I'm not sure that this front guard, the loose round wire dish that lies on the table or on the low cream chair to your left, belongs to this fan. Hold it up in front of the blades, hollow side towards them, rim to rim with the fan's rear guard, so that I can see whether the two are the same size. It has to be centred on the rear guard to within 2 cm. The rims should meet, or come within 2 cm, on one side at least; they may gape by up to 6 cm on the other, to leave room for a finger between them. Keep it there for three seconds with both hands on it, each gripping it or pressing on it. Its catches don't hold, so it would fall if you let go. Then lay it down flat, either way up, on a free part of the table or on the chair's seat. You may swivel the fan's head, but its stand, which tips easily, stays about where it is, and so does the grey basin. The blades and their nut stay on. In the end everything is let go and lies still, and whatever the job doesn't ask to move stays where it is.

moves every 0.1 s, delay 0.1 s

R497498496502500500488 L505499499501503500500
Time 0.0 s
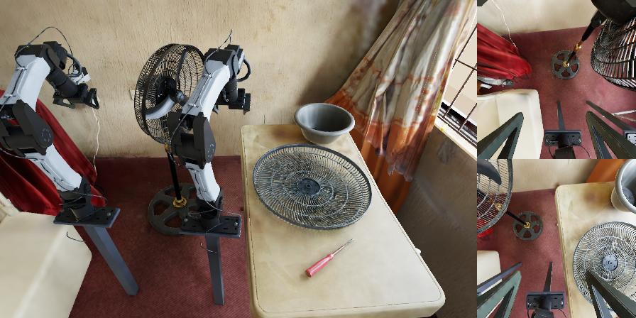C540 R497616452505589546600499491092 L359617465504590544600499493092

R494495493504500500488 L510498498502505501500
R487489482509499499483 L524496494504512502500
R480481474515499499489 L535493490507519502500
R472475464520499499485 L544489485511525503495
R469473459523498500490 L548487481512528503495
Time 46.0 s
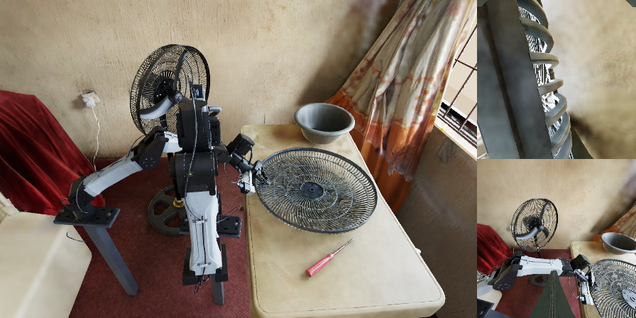C540 R478590398490519598599503510000 L533685428578556472445583511020

L494527532503489507513
L485521535503488507514
L474522538503487510500
L458514542502487511500
L448500546502487511500
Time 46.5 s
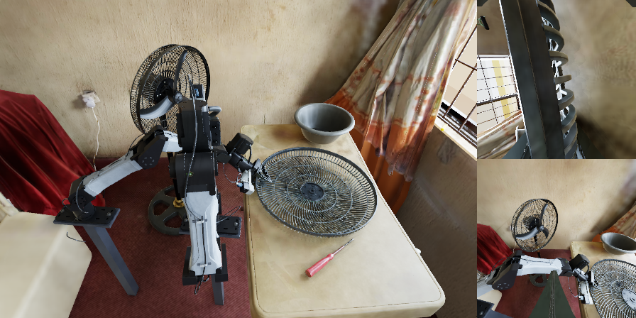C540 R478590398490518598599503510000 L532683428579554471448584513035

L447487547503487509505
L452475545504488507505
L461474540504488507500
L468480534504489508500
L476498529503489509500
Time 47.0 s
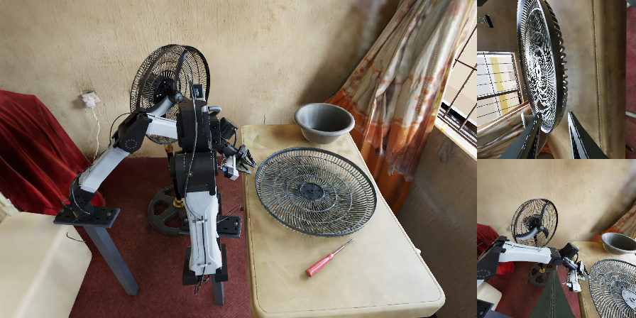C540 R478590398490518598599503510000 L518670436579554472447584512039

L481513526502489510500
L483523526502488511500
L483525527502487511500
L484525527502487511500
L484524527502487511500
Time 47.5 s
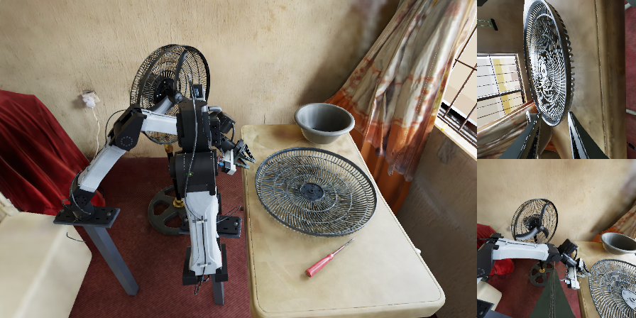C540 R478590398490518598599503510000 L517665436579554471448584513039

L485522528502487510500
L485522528502487510500
L485522528502487510500
L485522528502487510500
L485522528502487510500
L487519526503488509500
L492513521503490507500
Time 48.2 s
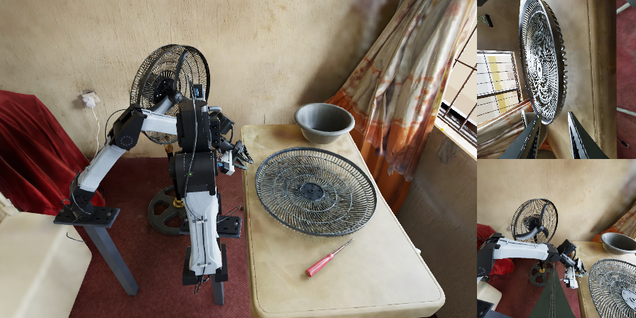C540 R478590398490518598599503510000 L514668438578556473444582510039

L496507514503492505500
L498505510503494503500
L499504509503494503500
L499504509503494503500
L499504509503494503500
L499504509504495503500
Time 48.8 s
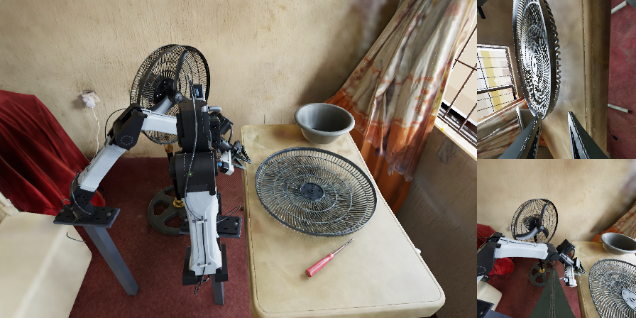C540 R478590398490518598599503510000 L513670440577559475442581509039

L499503509504495503500
L499503509504495502500
L499503508504495502500
L499503508504495502500
L500502509504495502500
L500501509504495502500
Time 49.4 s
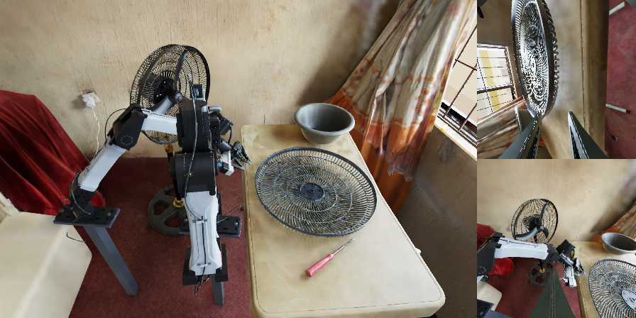C540 R478590398490518598599503510000 L512671440577559475441580508039

L501500509504495502500
L501500509504495502500
L501500509504495501500
L501500509504495502500
L500500509504495502500
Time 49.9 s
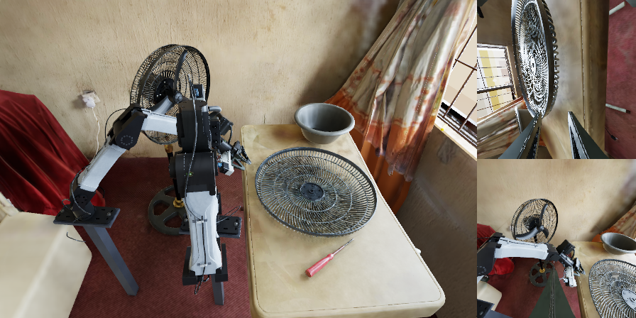C540 R478590398490518598599503510000 L512671440577559475441580508039

L500500509504495502500
L501500509504495502500
L501500509504495502500
L501500509504495501500
L501500509504495501500
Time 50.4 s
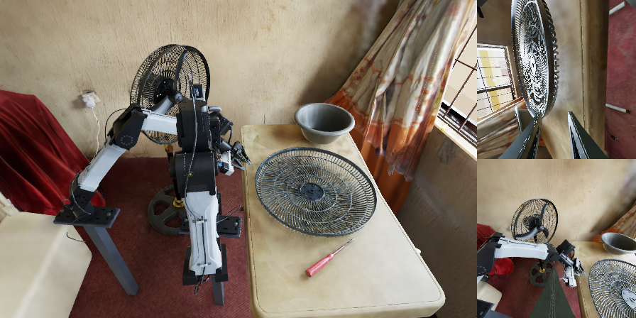C540 R478590398490518598599503510000 L512671440577559476441580508039

L500500509504495502500
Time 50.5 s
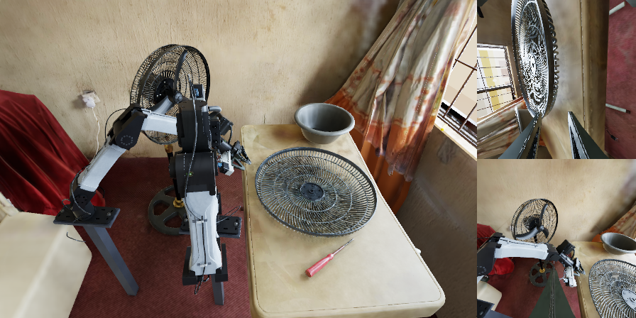C540 R478590398490518598599503510000 L512671440577559476441580508039

done
